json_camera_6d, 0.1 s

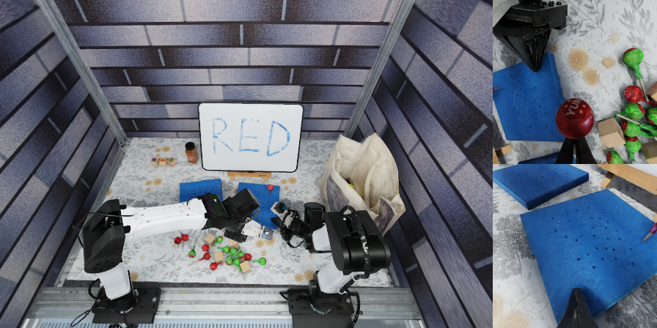R 107 218 912, -69 -7 72, 59 -63 50, 0. L 6 222 807, 37 41 83, -35 89 -28, 4. Camera 873, 0 -64 -77
{"right": {"position": [0.107, 0.218, 0.912], "rotation": [-0.420, -0.771, -0.479, 0.593, -0.633, 0.498], "gripper": 0.000}, "left": {"position": [0.006, 0.222, 0.807], "rotation": [0.861, 0.190, -0.473, -0.352, 0.892, -0.284], "gripper": 0.004}}

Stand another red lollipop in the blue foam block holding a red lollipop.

{"right": {"position": [0.111, 0.230, 0.917], "rotation": [-0.433, -0.796, -0.423, 0.613, -0.604, 0.509], "gripper": 0.000}, "left": {"position": [0.023, 0.183, 0.788], "rotation": [0.813, -0.082, -0.577, -0.091, 0.960, -0.265], "gripper": 0.000}}
